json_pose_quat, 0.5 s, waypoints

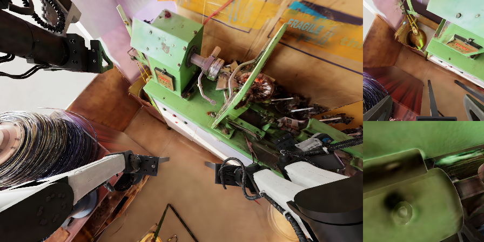R 154 -460 112, 50 -56 -66, -74 -67 2, 83. L 273 279 414, 46 1 -89, 1 -100 -1, 94. Camera 57 -2 666, 28 8 -96, 10 -99 -5
{"right": {"position": [0.154, -0.460, 0.112], "rotation": [0.175, 0.835, -0.363, 0.375], "gripper": 0.083}, "left": {"position": [0.273, 0.279, 0.414], "rotation": [0.005, -0.971, -0.004, -0.238], "gripper": 0.094}}

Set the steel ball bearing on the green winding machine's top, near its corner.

{"right": {"position": [0.154, -0.463, 0.111], "rotation": [0.178, 0.832, -0.363, 0.381], "gripper": 0.082}}
